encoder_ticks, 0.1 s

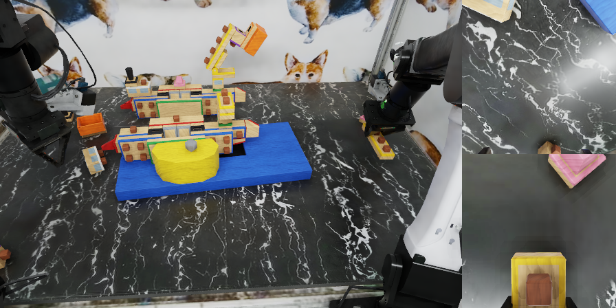R joints -21 110 77 -36 -7 -14, 417 -432 46, 36 -1 -93, -5 -100 -1, 31. L joints -7 88 77 -77 -3 33, 267 275 144, 3 4 -100, -64 -76 -5, 56. Camera -158 -35 505, 74 -4 -67, -6 -100 0
1813,3301,2926,1634,1973,1886,31,1965,3054,2926,1167,2016,2421,56

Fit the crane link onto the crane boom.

1811,3261,2990,1545,1970,1885,0,1938,3028,2868,1144,1946,2470,58
